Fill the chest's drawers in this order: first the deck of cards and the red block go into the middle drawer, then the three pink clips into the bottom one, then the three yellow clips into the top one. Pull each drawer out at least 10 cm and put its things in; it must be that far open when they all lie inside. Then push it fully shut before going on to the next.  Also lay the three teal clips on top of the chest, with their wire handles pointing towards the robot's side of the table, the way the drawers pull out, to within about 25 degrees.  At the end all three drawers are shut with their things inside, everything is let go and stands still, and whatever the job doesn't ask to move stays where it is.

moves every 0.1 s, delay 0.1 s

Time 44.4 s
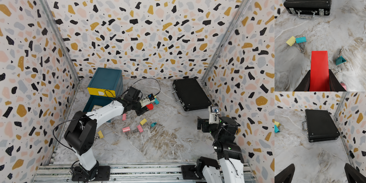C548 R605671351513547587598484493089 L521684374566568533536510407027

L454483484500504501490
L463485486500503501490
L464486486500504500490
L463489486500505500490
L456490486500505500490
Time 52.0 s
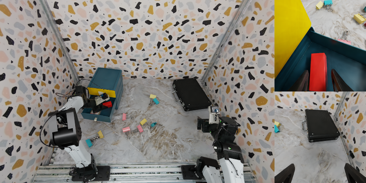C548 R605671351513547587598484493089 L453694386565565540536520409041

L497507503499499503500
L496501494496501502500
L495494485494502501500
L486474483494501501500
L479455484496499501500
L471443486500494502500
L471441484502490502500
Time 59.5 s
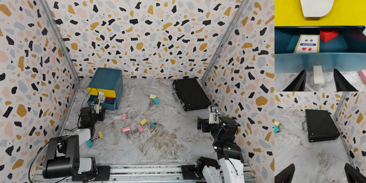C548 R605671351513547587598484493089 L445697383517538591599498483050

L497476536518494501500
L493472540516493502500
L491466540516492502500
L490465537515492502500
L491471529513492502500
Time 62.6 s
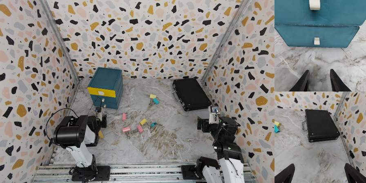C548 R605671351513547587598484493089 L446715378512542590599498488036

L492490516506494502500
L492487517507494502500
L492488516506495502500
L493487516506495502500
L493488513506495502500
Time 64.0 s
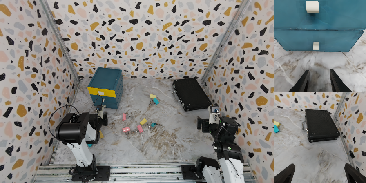C548 R605671351513547587598484493089 L446715382511540591599498488036

L493491508504495502500
L495491506504496501500
L497494504502498501500
L498496502
L499497501
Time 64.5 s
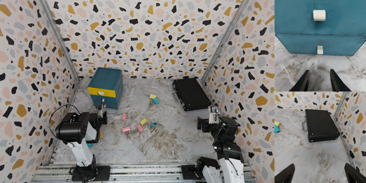C548 R605671351513547587598484493089 L445713384508538592600500492036

L499497501
L499498501
L499498501
L499498501
L499498501
L499498501
L499498501
L499498500
L500498500
hold
L500499506500499500500
L501500512
L503500520
L505504522
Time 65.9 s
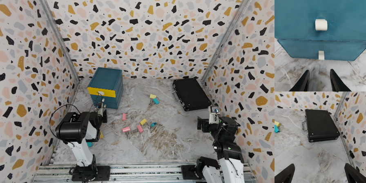C548 R605671351513547587598484493089 L445710388506534594600501493036

L505507519497499499500
L504509515497499499500
L503511509496499499500
L502510507496500499500
L502508503497500499500
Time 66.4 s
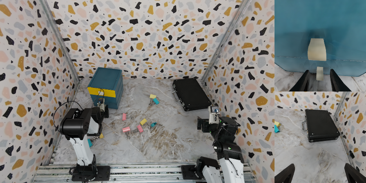C548 R605671351513547587598484493089 L446710396506533594600501493036

L501509500497500499500
L501510498496500499471
L501509498497500499471
L501508498497500500487
L501508498497500499500
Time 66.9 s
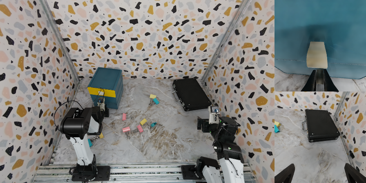C548 R605671351513547587598484493089 L446710397506533594600501493012

L501508498497500499500
L501508498497500500500
L501508498497500500490
L501508498497500499490
L501508498497500499490
L501508498497500499490
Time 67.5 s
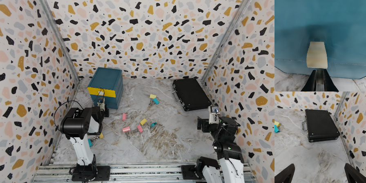C548 R605671351513547587598484493089 L446710397506533594600501493012

L501515488491500500490
L500523479485501500490
L498524470481501501490
L497525462478501501490
L497525458477501501490
L497525457477501501490
L497524456477501501490
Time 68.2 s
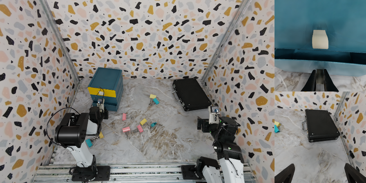C548 R605671351513547587598484493089 L446710389506546589600501493012

L497524455477501501490
L497526453476502501490
L496529451475502501490
L496532449474502501490
L496534446472501501490
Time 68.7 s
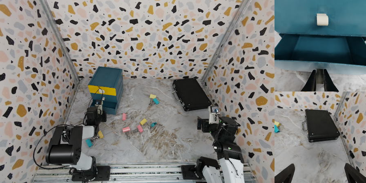C548 R605671351513547587598484493089 L444706381505554584600501493012

L496536444471501501490
L496538442470501501490
L496540441469501501490
L496540439468502501490
L496538440468502501490
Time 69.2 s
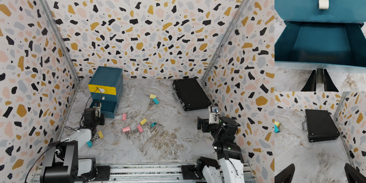C548 R605671351513547587598484493089 L443706371505564576600501493012

L496533442470501501490
L497526448473501501490
L496524450475500500490
L497523456477500500490
L497523460480500500490
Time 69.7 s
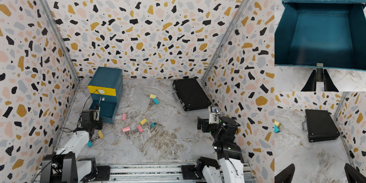C548 R605671351513547587598484493089 L441707362504574567600502492012

L498522466482500500490
L499521470484500499490
L499519473485500499523
L499518475487500499523
L500514479489500499518
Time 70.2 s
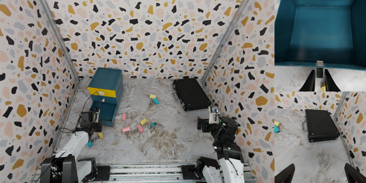C548 R605671351513547587598484493089 L441711356504581558600501492033

L500508488494500500500
L500506491496500500500
L499504492496500500500
L499504493497500500500
L499504493497500500500
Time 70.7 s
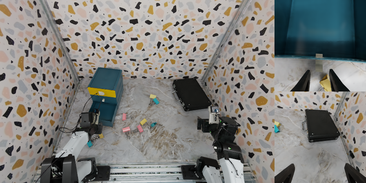C548 R605671351513547587598484493089 L441712355504583556600501492034

L495504480494495499500
L491505466490490499500
L498496463492488501517
L507489466495487502517
L521488475496488502532
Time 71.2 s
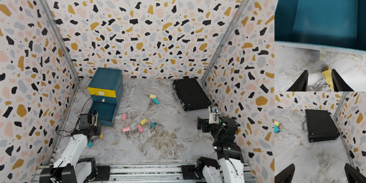C548 R605671351513547587598484493089 L441708349499583555600502499050

L527488484496486501524
L527485492497484501512
L514487495498484501500
L513490496499483501500
L517492495499483501500
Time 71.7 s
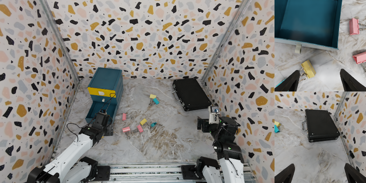C548 R605671351513547587598484493089 L455703347495584554600501507073

L528490497499485500500
L520491498500486500500
L518494498500484500500
L521497497499484500500
L530498497499485500500
